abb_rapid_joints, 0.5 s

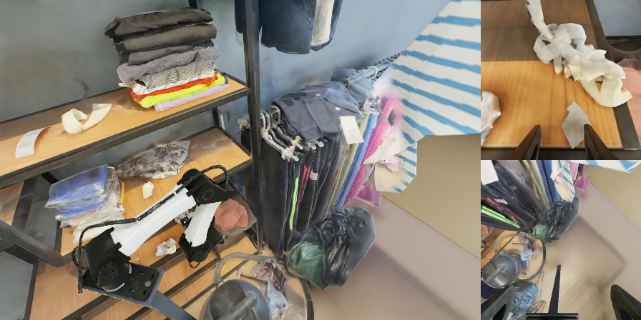R joints -12 77 99 -85 -6 -10, 274 -445 595, 46 0 -89, -1 -100 -1, 94. L joints -36 177 50 49 -53 -74, 256 381 19, 57 58 -59, 70 -71 -1, 44. Camera -85 9 840, 70 21 -68, 21 -97 -9
T_ROB_R: MoveAbsJ [-12.4,77.5,98.9,-84.7,-5.7,-10.3], vmax, fine, tool0;
T_ROB_R: g_MoveTo 94.0;
T_ROB_L: MoveAbsJ [-35.7,176.6,49.6,49.0,-53.3,-74.2], vmax, fine, tool0;
T_ROB_L: g_MoveTo 43.7;

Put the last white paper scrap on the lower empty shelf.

T_ROB_L: MoveAbsJ [-54.4,152.9,37.8,28.4,-58.5,-86.8], vmax, fine, tool0;
T_ROB_L: g_MoveTo 43.9;
